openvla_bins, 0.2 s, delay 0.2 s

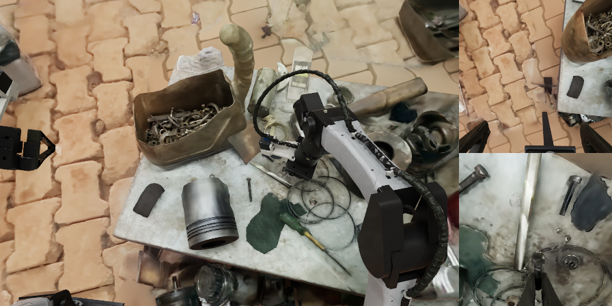R 169 49 798, -14 45 88, 41 -79 46, 9. L -366 -15 537, 5 -3 100, 99 13 -4, 93. Camera 776, 0 -45 -89

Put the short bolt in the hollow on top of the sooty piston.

155 111 102 142 130 129 0 128 128 128 128 128 128 255
